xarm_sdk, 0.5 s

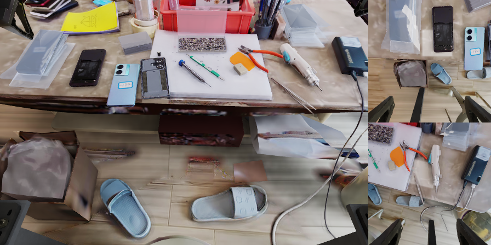R 297 -321 237, 45 11 -89, 23 -97 0, 70. L 272 332 202, 36 0 -93, 0 -100 0, 93. Camera -86 4 417, 60 1 -80, 1 -100 0
right.set_servo_cartesian([296.6, -321.1, 237.3, -179.9, -27.6, 13.0])
right.set_gripper_position(642)
left.set_servo_cartesian([272.2, 332.1, 201.6, 179.9, -20.9, 0.2])
left.set_gripper_position(850)

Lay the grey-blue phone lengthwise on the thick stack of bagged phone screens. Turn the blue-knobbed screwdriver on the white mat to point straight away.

right.set_servo_cartesian([318.0, -256.3, 206.7, -179.8, -29.5, 17.8])
right.set_gripper_position(572)
left.set_servo_cartesian([283.3, 275.2, 154.6, 179.9, -20.1, 2.0])
